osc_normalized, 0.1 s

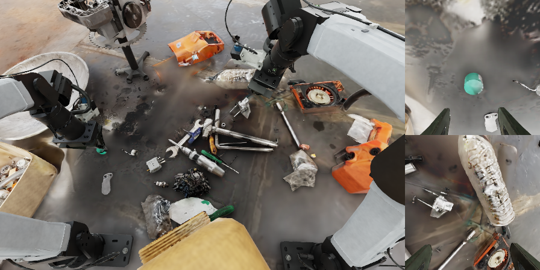R 465 -160 160, 43 2 -90, 82 -42 38, 92. L 273 357 61, -3 -1 -100, 6 -100 1, 56. Camera 54 0 563, 47 3 -88, 3 -100 -2

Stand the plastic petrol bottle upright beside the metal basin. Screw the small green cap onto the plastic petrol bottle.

[0.063, 0.052, -0.031, -0.040, -0.007, 0.075, -1.00, 0.012, -0.001, -0.006, 0.012, -0.006, -0.027, -0.19]
